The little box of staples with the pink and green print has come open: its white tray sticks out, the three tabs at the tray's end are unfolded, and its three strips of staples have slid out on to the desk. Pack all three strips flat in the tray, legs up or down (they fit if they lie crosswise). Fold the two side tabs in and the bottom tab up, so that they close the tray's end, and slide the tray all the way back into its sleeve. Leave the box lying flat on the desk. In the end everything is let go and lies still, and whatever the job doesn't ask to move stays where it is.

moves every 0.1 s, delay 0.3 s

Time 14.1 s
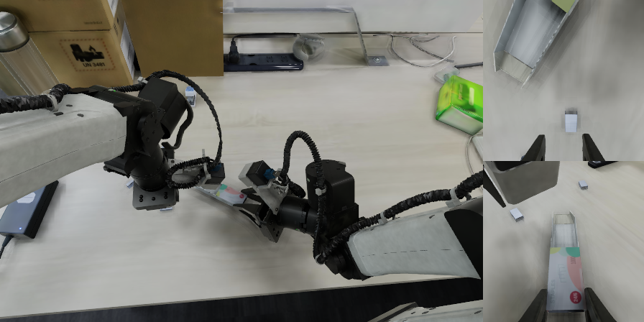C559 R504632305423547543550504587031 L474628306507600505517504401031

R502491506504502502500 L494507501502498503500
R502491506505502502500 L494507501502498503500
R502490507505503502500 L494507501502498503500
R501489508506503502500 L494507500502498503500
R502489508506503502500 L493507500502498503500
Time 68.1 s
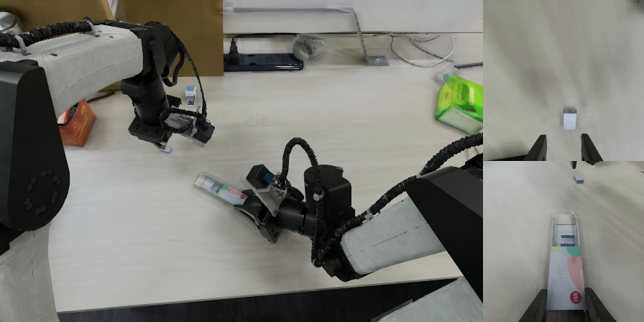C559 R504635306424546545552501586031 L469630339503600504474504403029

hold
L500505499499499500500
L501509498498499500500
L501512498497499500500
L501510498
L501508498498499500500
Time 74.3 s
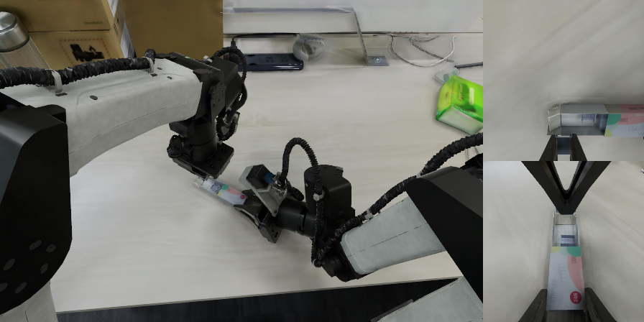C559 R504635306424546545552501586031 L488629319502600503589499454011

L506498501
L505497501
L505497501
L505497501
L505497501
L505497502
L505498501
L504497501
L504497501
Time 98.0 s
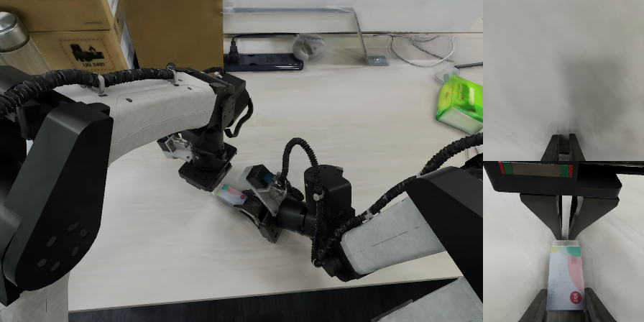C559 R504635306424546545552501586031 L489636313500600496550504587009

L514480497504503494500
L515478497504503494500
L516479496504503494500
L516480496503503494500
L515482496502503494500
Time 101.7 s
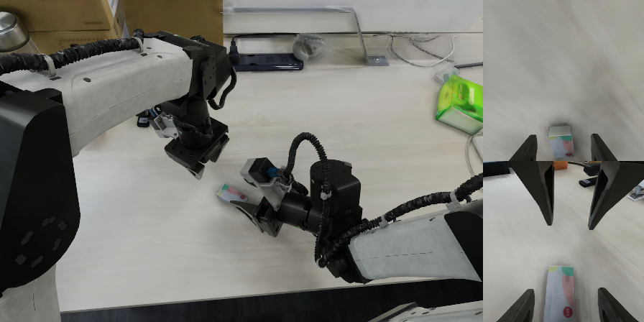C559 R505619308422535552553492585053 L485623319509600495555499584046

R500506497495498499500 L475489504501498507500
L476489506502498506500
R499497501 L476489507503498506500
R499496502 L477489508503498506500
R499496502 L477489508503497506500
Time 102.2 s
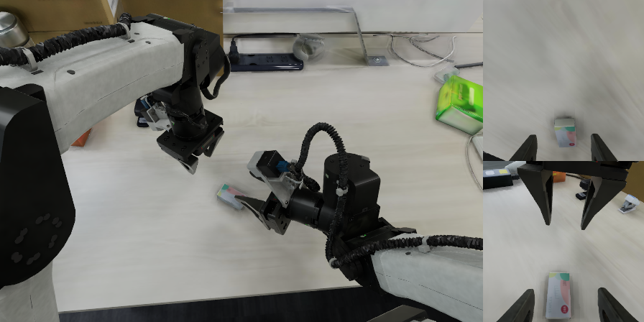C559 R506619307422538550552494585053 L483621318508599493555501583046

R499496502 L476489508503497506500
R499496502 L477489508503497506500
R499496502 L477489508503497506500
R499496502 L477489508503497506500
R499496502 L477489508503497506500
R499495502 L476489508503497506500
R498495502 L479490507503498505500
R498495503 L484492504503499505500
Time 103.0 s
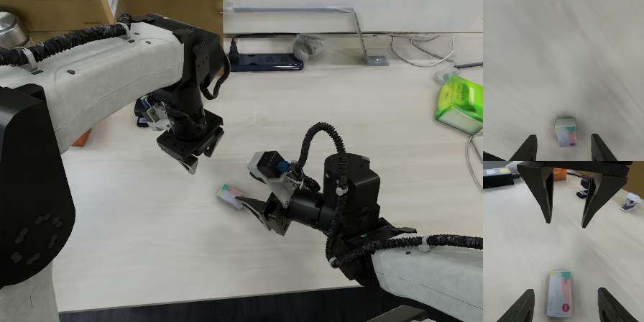C559 R506619306422538550552495585053 L483621318508599493555501583046

R498495503 L489495503502500505500
R498495503 L490496503502500505500
R498495503 L490496503502500505500
R498495503 L490497503502500505500
R498494503 L490497503502500505500
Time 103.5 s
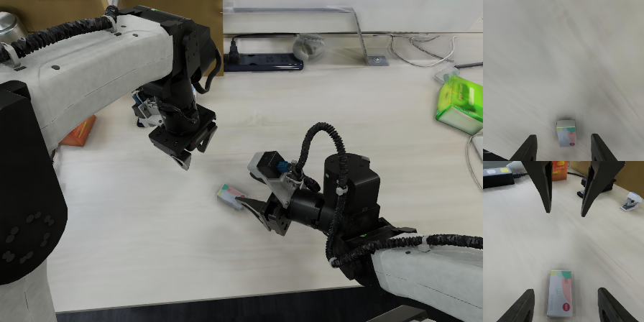C559 R506619306422539550552495585053 L480619319508600494554501584046

R499495502 L490497503502500505500
R499496502 L490497503502500505500
R499496502 L490497503502500505500
R499496502 L491497503502500504500
R499496502 L494497503
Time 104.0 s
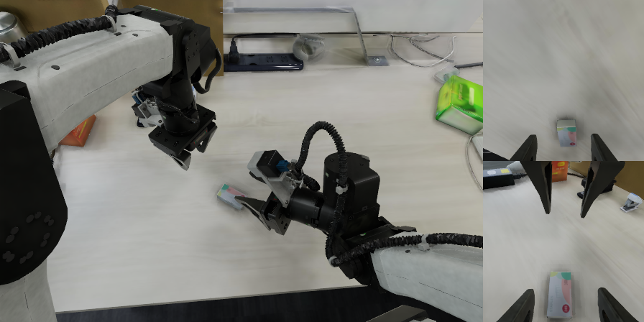C559 R506619307422538549552495586053 L480619319507600494554501584046

R499496502 L496498502
R499496502 L497498502
R499496502 L497499501
R500498501 L497499501
L498499501
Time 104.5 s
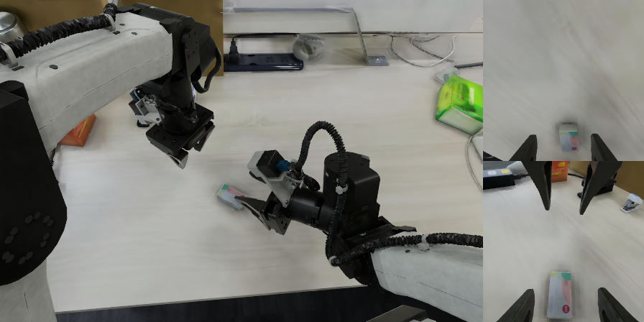C559 R506619307422538549551495586053 L479618320504600496554502584046

L498499501
L498499501
L498499501
L498499501
L498499501
L498499501
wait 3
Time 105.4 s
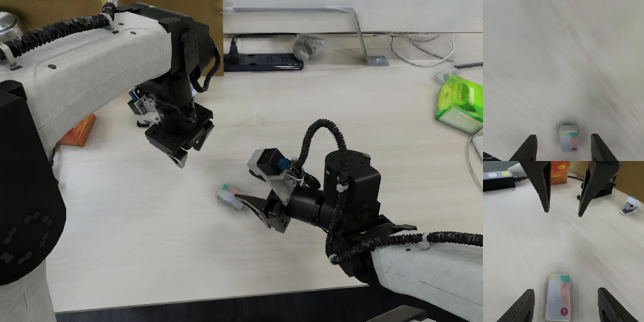C559 R506618307421537549551494586053 L478618320503600496554502584046

hold
hold
hold
hold
hold
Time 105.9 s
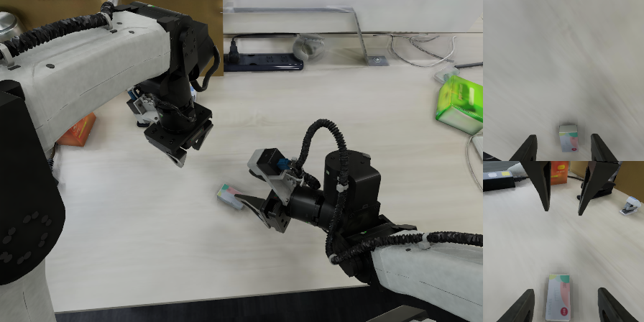C559 R506618307421537549551494586053 L478618320503600496554502584046

done
